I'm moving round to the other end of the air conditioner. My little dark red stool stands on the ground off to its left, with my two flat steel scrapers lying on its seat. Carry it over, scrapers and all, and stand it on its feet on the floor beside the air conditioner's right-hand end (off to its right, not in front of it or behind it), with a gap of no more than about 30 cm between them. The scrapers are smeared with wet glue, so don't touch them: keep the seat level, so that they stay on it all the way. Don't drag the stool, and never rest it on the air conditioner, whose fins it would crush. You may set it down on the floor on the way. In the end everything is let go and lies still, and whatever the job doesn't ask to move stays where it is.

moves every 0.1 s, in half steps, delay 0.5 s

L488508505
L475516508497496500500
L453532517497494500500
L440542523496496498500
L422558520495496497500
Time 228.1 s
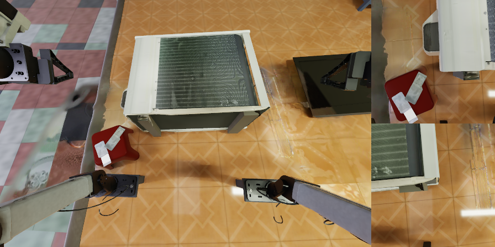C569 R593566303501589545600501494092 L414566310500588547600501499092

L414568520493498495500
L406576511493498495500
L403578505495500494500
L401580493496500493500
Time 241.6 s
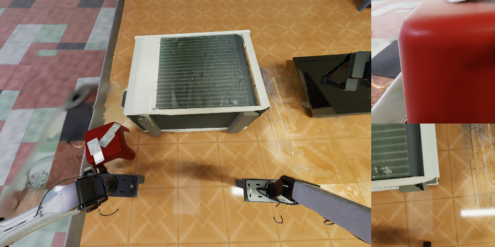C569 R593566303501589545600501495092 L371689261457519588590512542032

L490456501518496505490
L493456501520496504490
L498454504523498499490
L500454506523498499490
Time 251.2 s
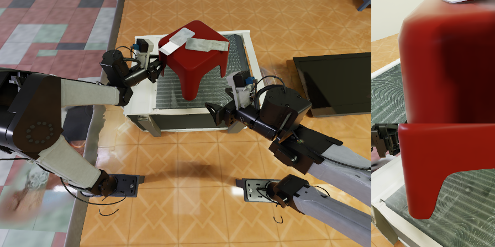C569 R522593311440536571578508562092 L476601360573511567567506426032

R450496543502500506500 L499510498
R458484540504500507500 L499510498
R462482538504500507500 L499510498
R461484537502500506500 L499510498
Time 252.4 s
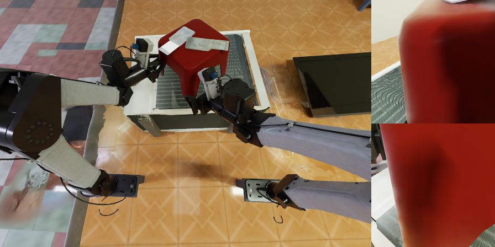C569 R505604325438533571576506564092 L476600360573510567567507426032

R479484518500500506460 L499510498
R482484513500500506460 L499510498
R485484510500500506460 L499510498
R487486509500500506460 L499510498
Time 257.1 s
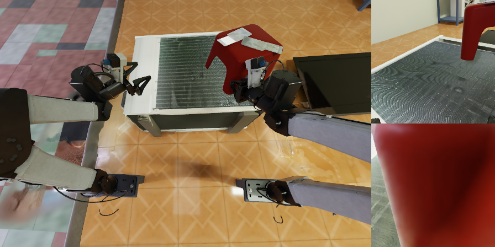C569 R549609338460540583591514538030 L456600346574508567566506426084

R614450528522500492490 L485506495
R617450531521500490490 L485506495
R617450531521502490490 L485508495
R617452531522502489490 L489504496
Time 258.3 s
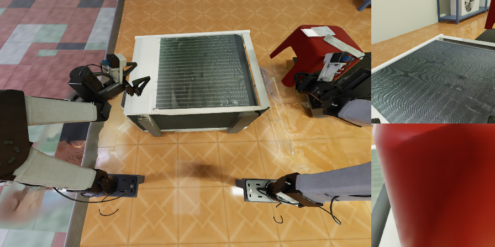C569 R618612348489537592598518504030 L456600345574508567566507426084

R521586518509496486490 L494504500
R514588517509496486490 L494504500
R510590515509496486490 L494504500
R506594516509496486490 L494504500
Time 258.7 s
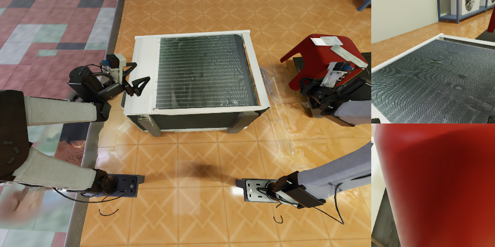C569 R635626352497535593598517497030 L455601345574509567567507426084

R503594516509496486490 L494504500
R502596517509496486490 L494502500
R502594517508496488490 L497502500
R499594520508496488490
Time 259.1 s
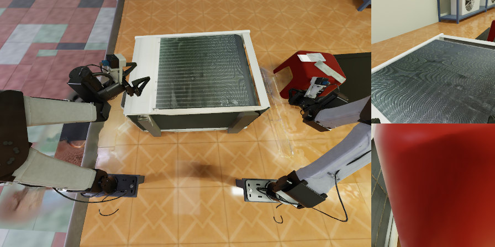C569 R638649353499536593598517495030 L455601345574509567567507426084

R496590522509496486490
R496586522509496486490
R497574524511496488490
R500562524511496488490
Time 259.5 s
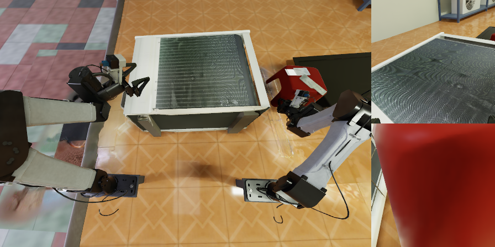C569 R639673353501537593598517492030 L455601345573509567567507426084

R503538524511494488490
R504522526511494488490
R500512521508494491490
R495514512505494493490
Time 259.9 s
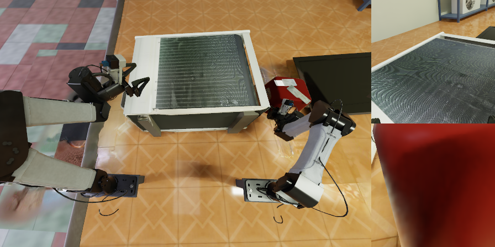C569 R638696353503539592598516490030 L455601345573509567567507426084

R491512508503494495490
R490514504503494497490
R487516503
R486518502
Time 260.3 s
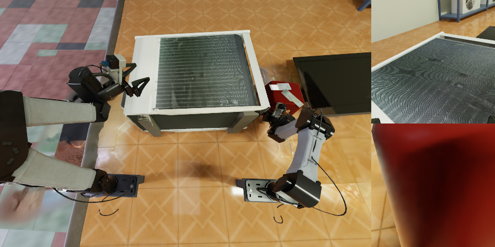C569 R639707355505537593599513489030 L455601345573510567567507426084

R484518500
R485522498
R483524496
R482526495497496505490
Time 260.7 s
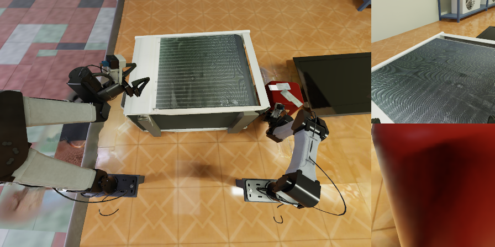C569 R640710356506535593599510490030 L455601345573509567567507426084

R479526491495496504490
R480524489495496504490
R477526486494496505490
R475526487494496505490
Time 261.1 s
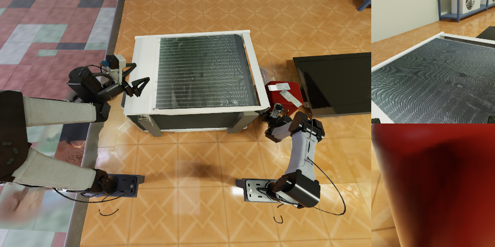C569 R640711357506533594599509490030 L455601345573509567567507426084

R475524487494494505490
R474524485494494505490
R474524485494494505490
R477524486494496505490
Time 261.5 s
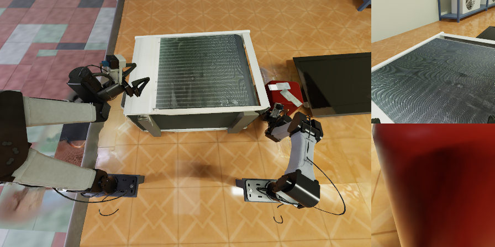C569 R641711358507532594599509490030 L455601345573509567567507426084

R475524487494496505490
R474526485494494505490
R474524485494494505490
R474524485494494505490
R476526484494496505490
R477524486494496505490
R474524485494494505490
R474526485494494505490
R474524485494494505490
R476524484494496505490
R477524486494496505490
R474524485494494505490
R474526485494494505490
R474526485494494505490
R477524486494496505490
R477524486494496505490
R474526485494496505490
R484514490497498503540
R495504497500500500540
R492500488498500501540
R489498478498498501525
R484494461494498502518
R486482451493498504507
R494456444493496501500
R508430445496496498500
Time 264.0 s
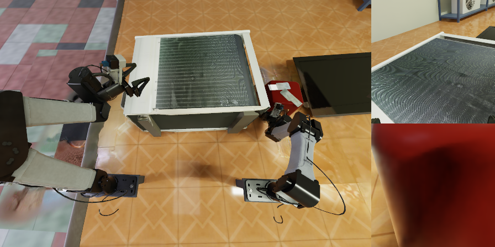C569 R641711359508532595599508489071 L455601345573509567567507426084

R511422448499496496500
R502428451500494497500
R493448458499492498500
R490458464497490500500
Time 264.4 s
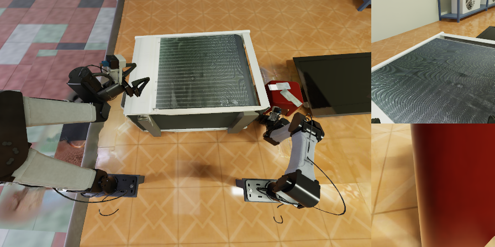C569 R637713351507536593599510488092 L455601345573509567567507426084

R491464481500490500500
R495466494503490497500
R496470501504492499500
R496472501504492499500
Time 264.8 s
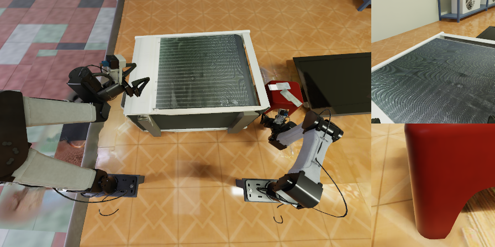C569 R640705342510539592599509485092 L455601345573509567567507426084

R496474501504494499500
R494474500503494500500
R494476500503494500500
R494476500503494500500
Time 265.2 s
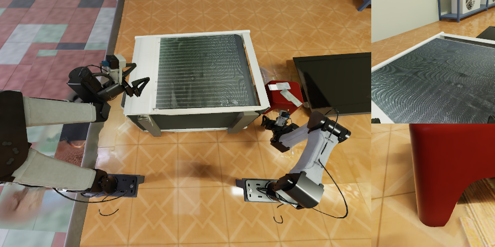C569 R639704339509540591599509486092 L455601345573509567567507426084

R494476500503494500500
R494476500503494500500
R494476500503494500500
R494476500503494500500
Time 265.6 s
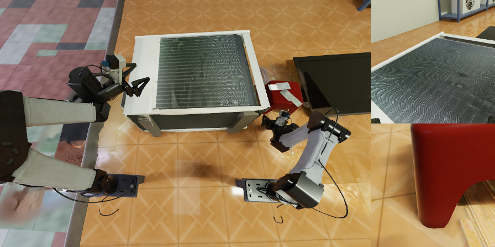C569 R639703339509540591599508487092 L455601345573509567567507426084

R498478501503494500500
R498486501
R500492500
R497498497
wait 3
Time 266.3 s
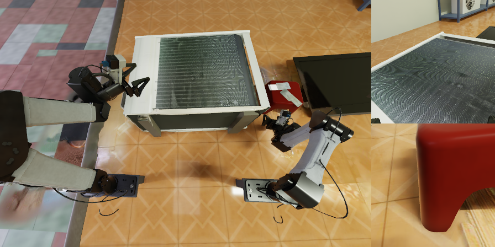C569 R639700339507539592599508489092 L455601345573509567567507426084

hold
hold
hold
hold
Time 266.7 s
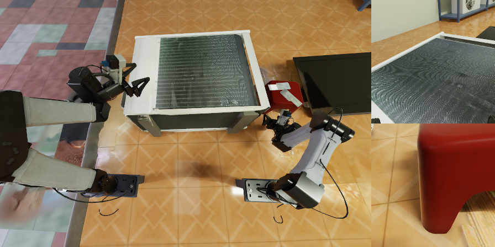C569 R639700339507538592599509489092 L455601345573509567567507426084

hold
hold
hold
hold
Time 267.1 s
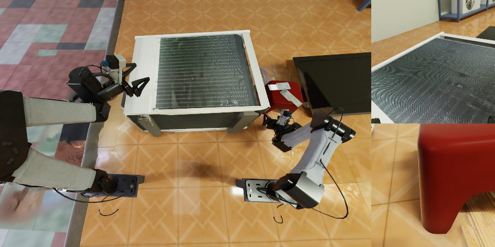C569 R639700339506538592599509490092 L455601345573509567567507426084

hold
hold
hold
hold
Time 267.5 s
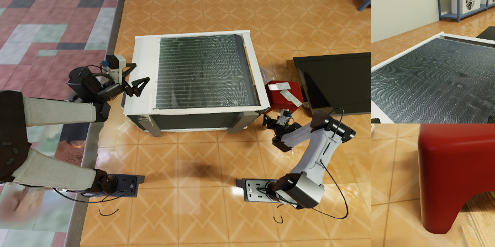C569 R639700339506538592599509490092 L455601345573509567567507426084

hold
hold
hold
hold
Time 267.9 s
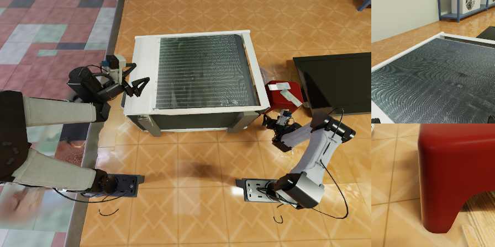C569 R639700339506538592599509490092 L455601345573509567567507426084

done
